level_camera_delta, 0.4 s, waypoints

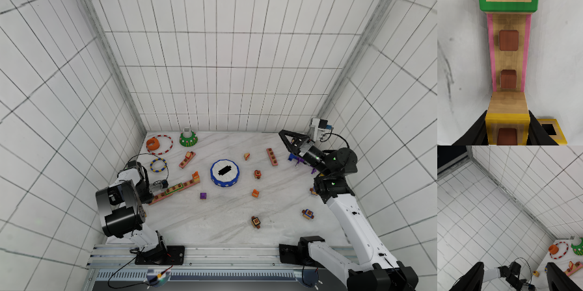R 226 438 427, -75 -25 61, 26 74 62, 62. L -350 855 370, -1 100 1, 47 1 -88, 31. Camera 893, 0 76 65, 100 0 0

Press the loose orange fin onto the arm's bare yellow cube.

R500500500500500500501 L505463501501500500532
